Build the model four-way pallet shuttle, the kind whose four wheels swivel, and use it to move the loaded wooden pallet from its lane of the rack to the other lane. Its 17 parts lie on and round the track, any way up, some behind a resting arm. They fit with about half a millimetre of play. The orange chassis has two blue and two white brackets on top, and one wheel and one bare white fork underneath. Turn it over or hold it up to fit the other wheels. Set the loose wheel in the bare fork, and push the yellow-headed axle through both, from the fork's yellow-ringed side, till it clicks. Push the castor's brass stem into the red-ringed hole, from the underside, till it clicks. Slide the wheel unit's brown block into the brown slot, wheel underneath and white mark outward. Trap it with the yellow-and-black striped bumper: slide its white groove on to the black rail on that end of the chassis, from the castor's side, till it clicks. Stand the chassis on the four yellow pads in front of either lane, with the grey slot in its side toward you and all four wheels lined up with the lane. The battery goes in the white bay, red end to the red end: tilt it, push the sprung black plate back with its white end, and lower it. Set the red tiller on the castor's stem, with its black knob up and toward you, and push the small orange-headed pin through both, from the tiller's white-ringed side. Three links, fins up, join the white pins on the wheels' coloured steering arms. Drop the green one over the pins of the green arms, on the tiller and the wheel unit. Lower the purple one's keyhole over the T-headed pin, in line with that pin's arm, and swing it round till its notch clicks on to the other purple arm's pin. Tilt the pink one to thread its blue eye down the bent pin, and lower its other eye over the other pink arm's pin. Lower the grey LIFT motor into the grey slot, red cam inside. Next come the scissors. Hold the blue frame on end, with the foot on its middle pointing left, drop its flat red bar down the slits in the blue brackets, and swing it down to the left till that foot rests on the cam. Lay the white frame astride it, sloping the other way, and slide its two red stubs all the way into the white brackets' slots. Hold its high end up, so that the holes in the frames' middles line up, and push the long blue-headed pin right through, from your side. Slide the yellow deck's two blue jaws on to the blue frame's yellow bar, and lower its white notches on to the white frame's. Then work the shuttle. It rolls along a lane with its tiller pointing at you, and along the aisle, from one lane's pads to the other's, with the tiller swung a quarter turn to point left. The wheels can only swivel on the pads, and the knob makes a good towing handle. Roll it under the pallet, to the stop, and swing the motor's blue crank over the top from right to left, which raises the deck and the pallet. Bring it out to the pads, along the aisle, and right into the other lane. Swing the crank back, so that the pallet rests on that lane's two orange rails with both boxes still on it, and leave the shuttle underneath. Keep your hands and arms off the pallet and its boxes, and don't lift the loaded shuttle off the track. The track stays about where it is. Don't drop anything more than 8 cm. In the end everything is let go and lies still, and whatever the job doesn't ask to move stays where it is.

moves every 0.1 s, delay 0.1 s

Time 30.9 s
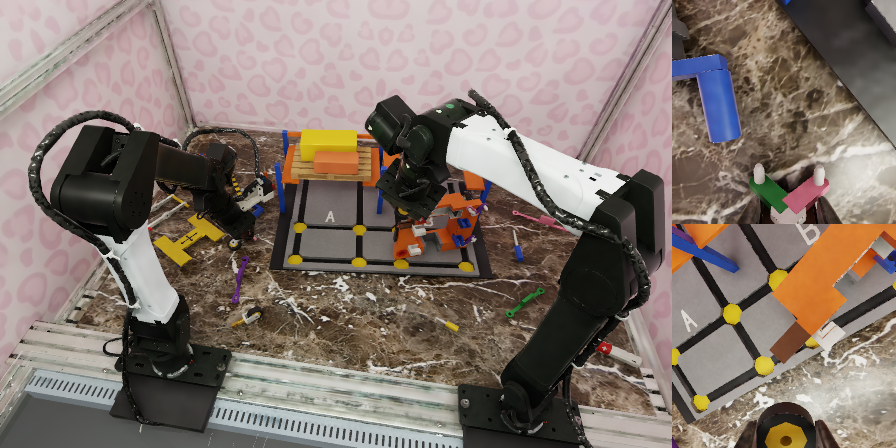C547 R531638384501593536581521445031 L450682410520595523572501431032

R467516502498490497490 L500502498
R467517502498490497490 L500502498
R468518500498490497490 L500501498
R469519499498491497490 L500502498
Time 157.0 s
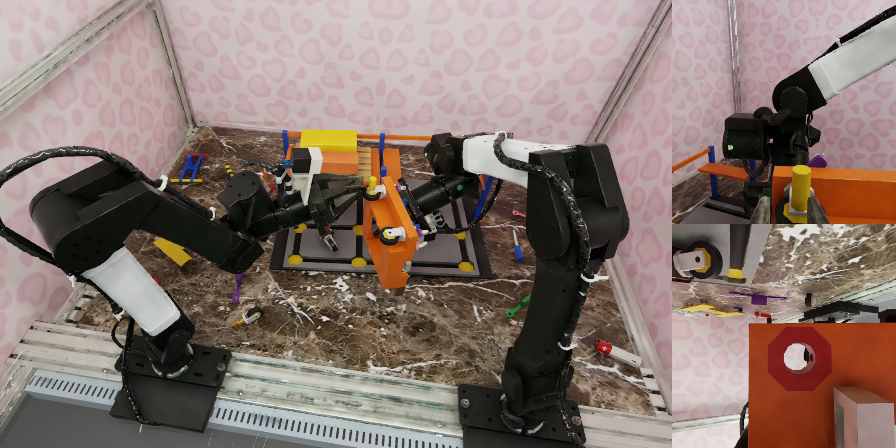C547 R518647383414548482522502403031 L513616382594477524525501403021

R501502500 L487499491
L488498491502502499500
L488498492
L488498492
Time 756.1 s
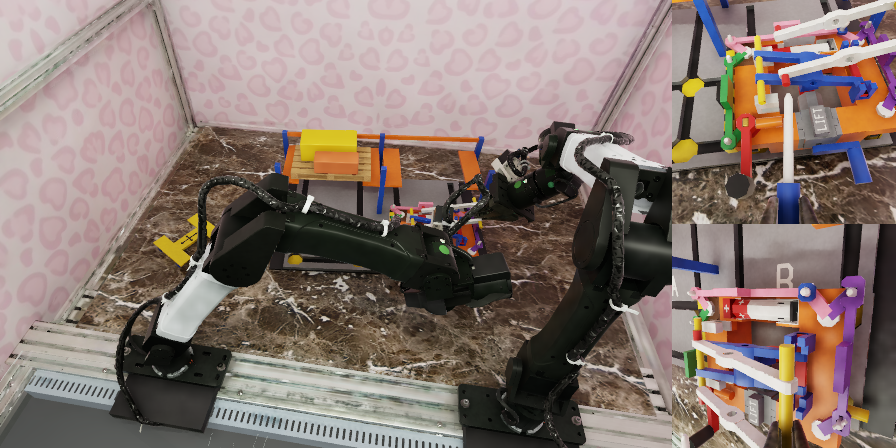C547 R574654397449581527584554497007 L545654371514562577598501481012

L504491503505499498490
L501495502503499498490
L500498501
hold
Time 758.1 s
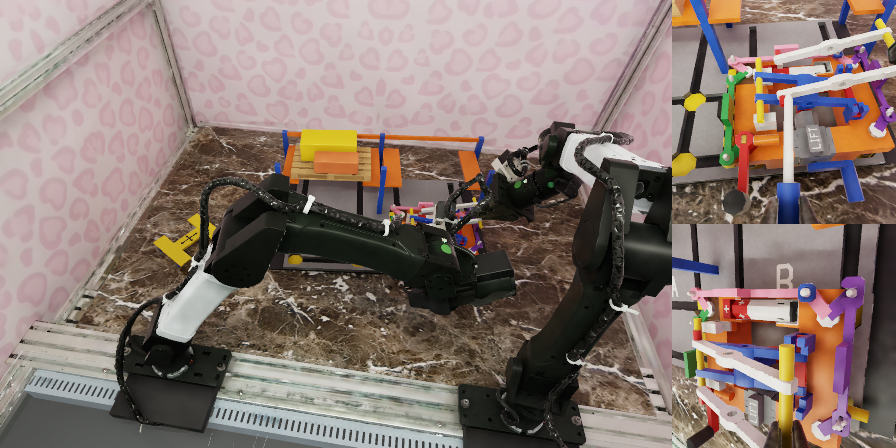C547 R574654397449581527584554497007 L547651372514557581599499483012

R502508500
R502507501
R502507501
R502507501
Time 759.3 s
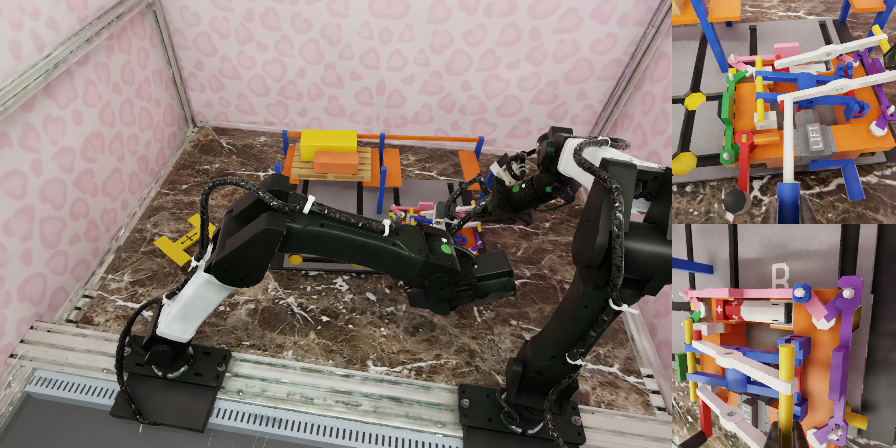C547 R574657397449581528584554498007 L546651372514558580599499483012

R502507500
R502507500
R503506501
R502505500
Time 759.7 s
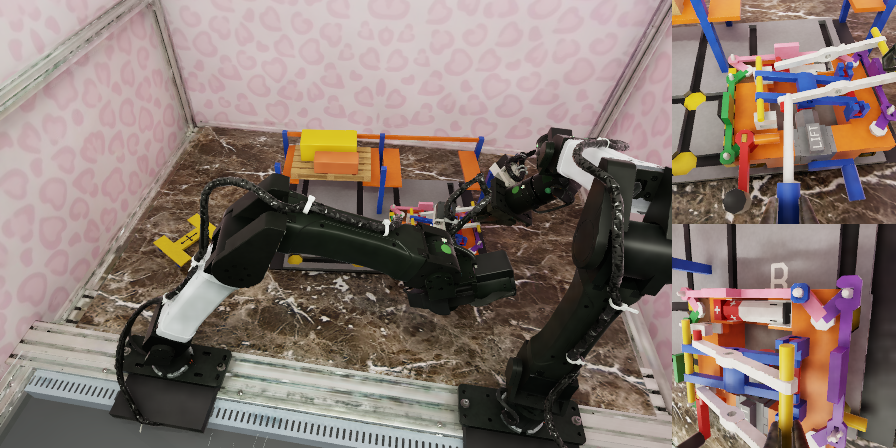C547 R574657397449581528584554498007 L546651372514558580599499483012

R502505500
R502504500
R502504500
R502504500
R501503500
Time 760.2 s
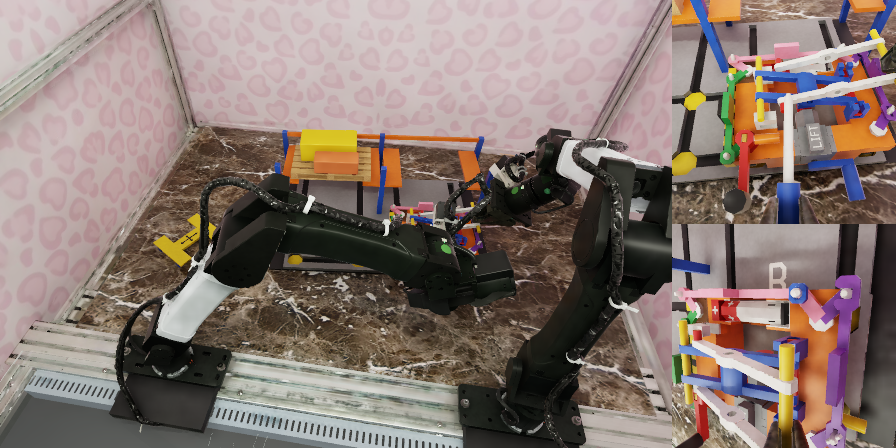C547 R574658397449581527584554497007 L546651372514558580599499483012

hold
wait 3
R500502500500500501495
R500505500
R500508500
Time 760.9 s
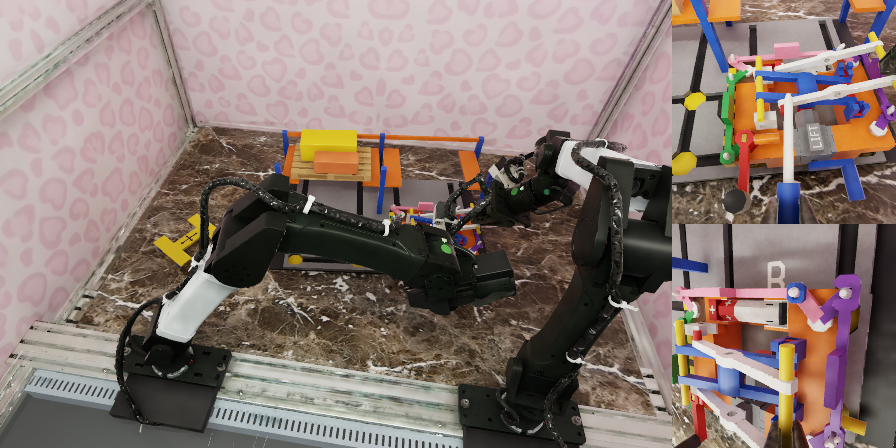C547 R574659397448581527584554498007 L546651372514558580599499483012

R500508500
R501508501
R501507501
R501507501
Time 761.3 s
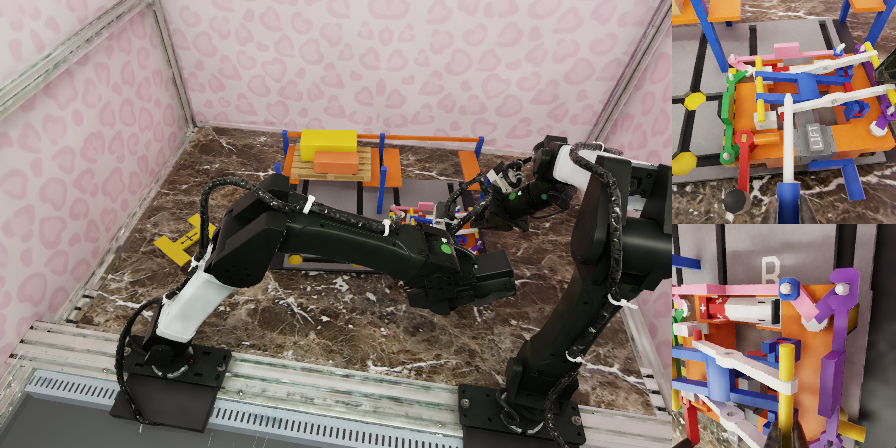C547 R574662397448581526584554498007 L546651372514558580599499483012

R501508501
R501507500
R501507499
R501506498
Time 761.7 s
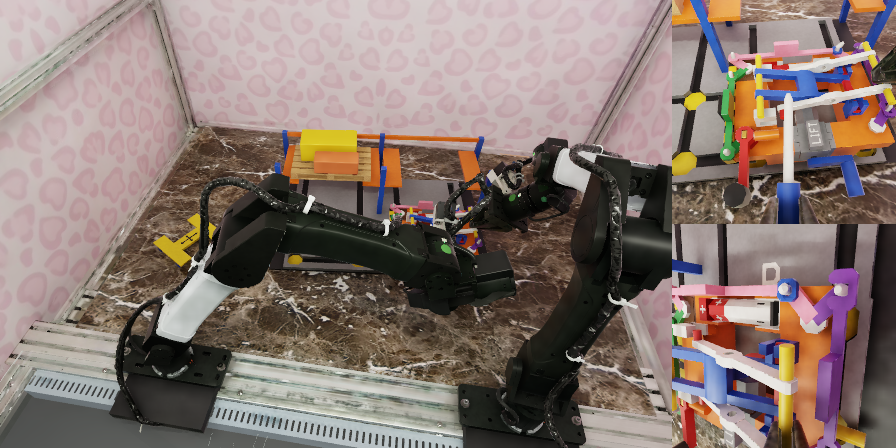C547 R574663398447580528583555499007 L546651372514558580599499483012

R501504498
R501502498
R501501498
R501501498
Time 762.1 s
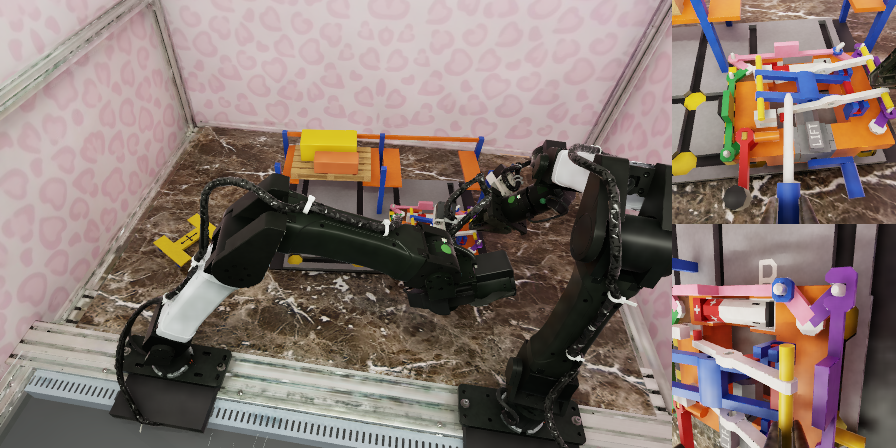C547 R574664398447580527583555498007 L546651372514558580599499483012

hold
hold
hold
hold
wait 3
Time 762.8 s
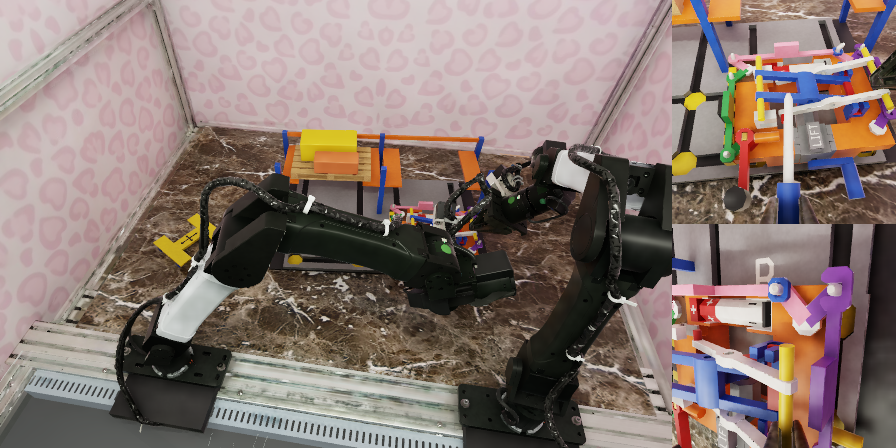C547 R575664397448581527584555498007 L546651372514558580599499483012

R496500500500500500508
R492500500
R491500501
R490498503
R491496505
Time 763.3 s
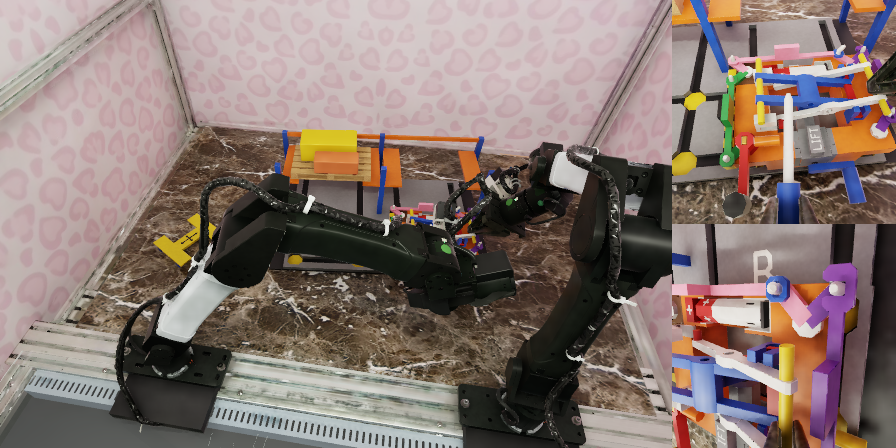C547 R574665397448581526584555497007 L546651372514558580599499483012

R491495504
R488495503
R486495502
R485495502
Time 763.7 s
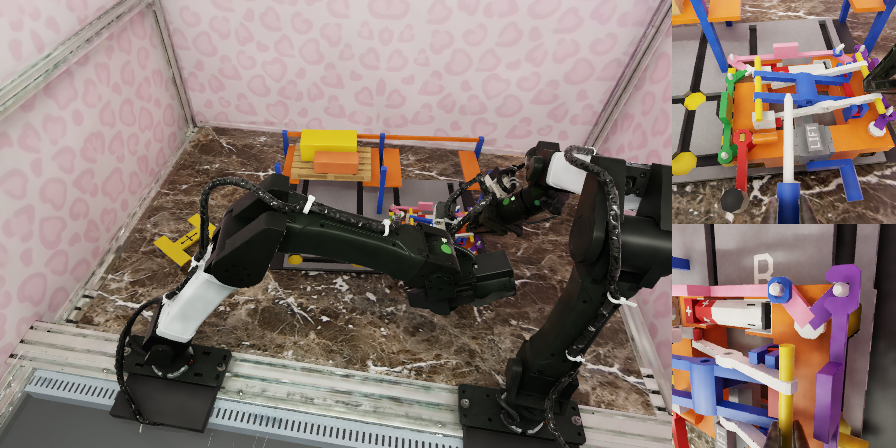C547 R573666397449582526584554496007 L546651372514558580599499483012

R485495502
R486495502502499502500
R486495503502498502500
R487495503502498503500
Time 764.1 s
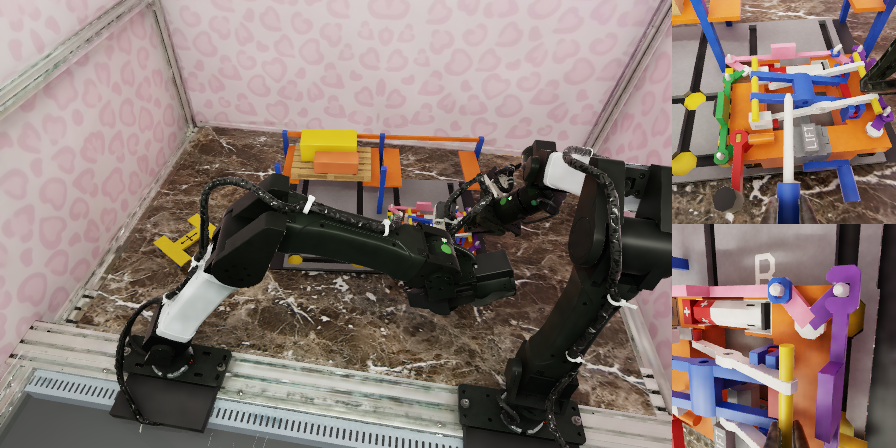C547 R572665397451583527585552496007 L546651372514558580599499483012

R487496502502498503500
R487495502502498503500
R487495502502498504500
R487496502502498504500
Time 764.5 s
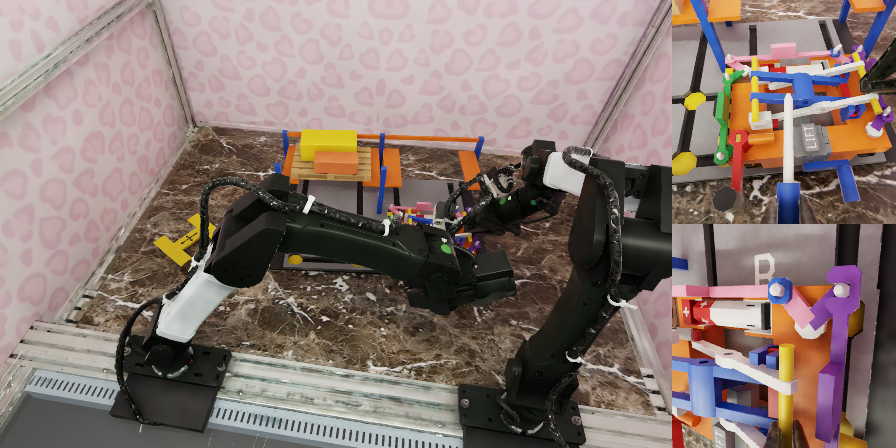C547 R572665397451583527586551496007 L546651372514558580599499483012

R487496502502498504500
R487496502502498504500
R491496502502499504500
R495496502502499504500
R497496502502499504500
R499496502502499504500
R501496502502499504500
R503496502502499504500
R504496502501499504500
R505496502501499504500
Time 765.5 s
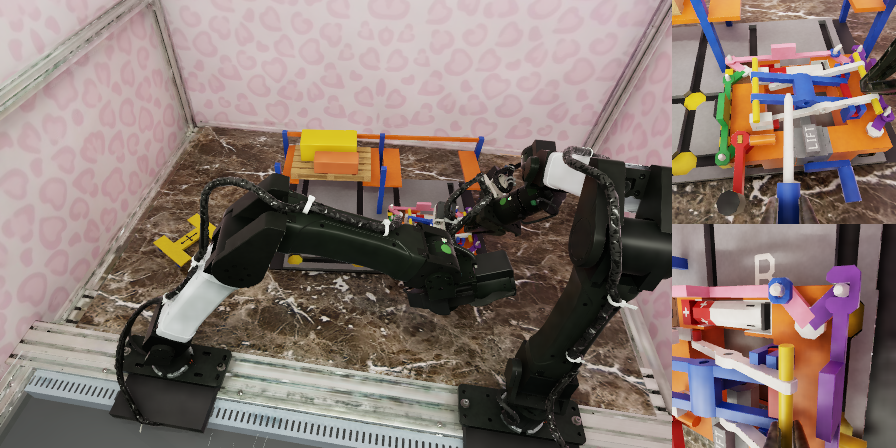C547 R572665397451583527586552497007 L546651372514558580599499483012

R507496502501499504500
R509496503501499503500
R507496503
R505496503
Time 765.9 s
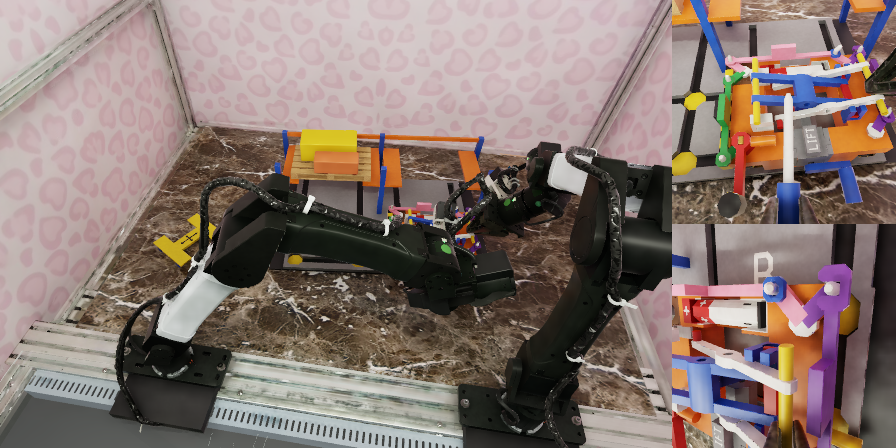C547 R573665397449582527584554497007 L546651372514558580599499483012

R504496503
R504496503
R504496503
R503496503
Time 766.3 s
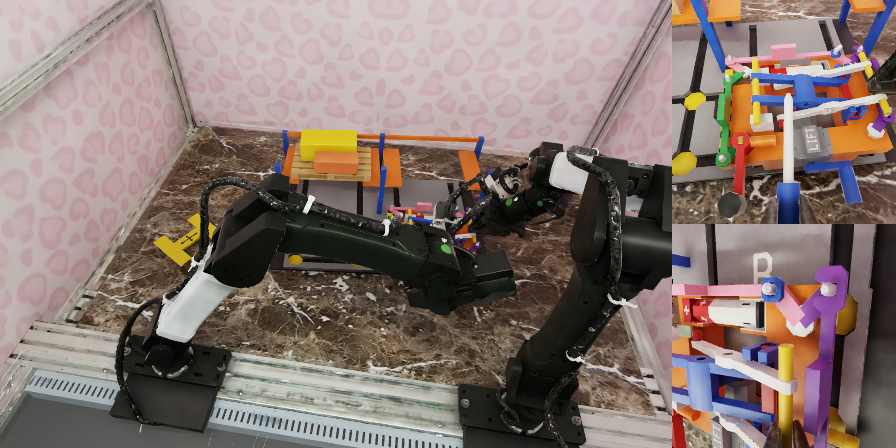C547 R574665397449582527584554497007 L546651372514558580599499483012

R501497503
R501498503
R500499502
R500499502
